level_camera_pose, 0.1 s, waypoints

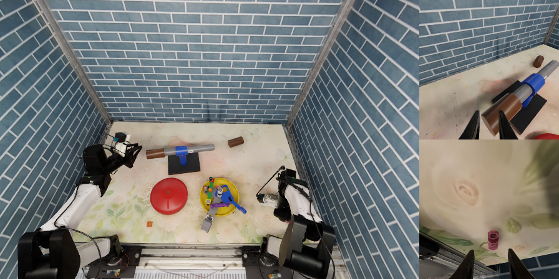R 339 848 256, 21 97 -14, 51 1 86, 38. L -304 667 488, 49 27 83, 86 -1 -51, 20. Camera 899, 1 78 63, 100 -2 0
R585712314521597486551501586038 L424667372549527583586499449020

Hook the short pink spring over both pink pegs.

R586717314522596486551500586038 L424667372550527583586498449022
